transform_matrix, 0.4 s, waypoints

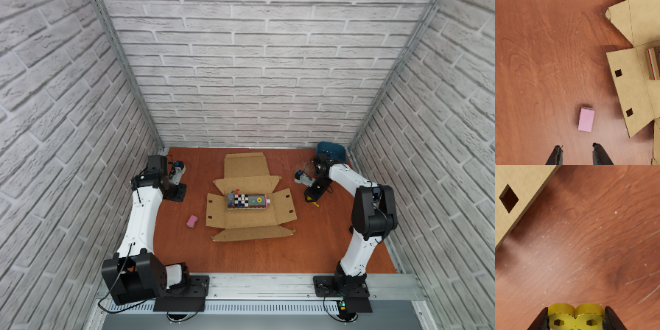R 360 -241 67, 3 15 -99, 74 -67 -8, 43. L 294 327 203, 41 -7 -91, -18 -98 -1, 22. Camera -124 64 901, 63 -1 -78, 0 -100 1
right matrix: 0.673 0.739 0.033 0.360 0.727 -0.669 0.153 -0.241 0.135 -0.079 -0.988 0.067; gripper: 0.043
left matrix: 0.893 -0.181 0.413 0.294 -0.168 -0.983 -0.068 0.327 0.418 -0.009 -0.908 0.203; gripper: 0.022

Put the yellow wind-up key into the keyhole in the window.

right matrix: 0.522 0.815 0.250 0.365 0.663 -0.572 0.482 -0.167 0.536 -0.086 -0.840 0.107; gripper: 0.032
left matrix: 0.893 -0.181 0.412 0.294 -0.168 -0.983 -0.068 0.327 0.417 -0.008 -0.909 0.203; gripper: 0.021
